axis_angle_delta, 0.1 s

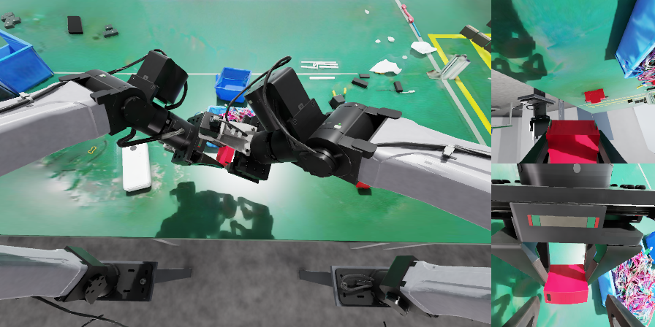R 249 22 162, 29 59 -75, 95 -24 18, 67. L 253 53 138, -7 -69 -72, 96 -24 14, 42. Camera 33 -9 561, 43 1 -90, 2 -100 -1

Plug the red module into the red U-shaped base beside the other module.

right position: -0.2 0.4 -1.2; rotation: -0.35 0.89 0.28 1.7; gripper: 6.6
left position: 0.0 0.0 0.0; rotation: -0.96 0.08 -0.28 0.1; gripper: 3.2
